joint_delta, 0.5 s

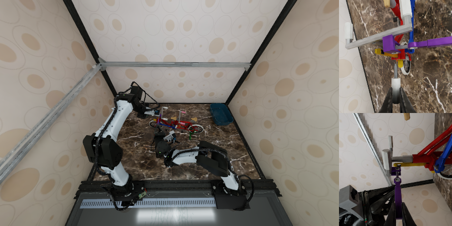R joints 70 126 71 64 60 95, 320 131 213, 99 15 8, 4 25 -97, 10. L joints -9 102 102 -66 18 94, 403 186 239, 33 -38 -86, -88 21 -43, 11. Camera -55 63 793, 65 -1 -76, -1 -100 1

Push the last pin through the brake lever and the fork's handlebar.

R492501503488485516490 L500500500500500500489
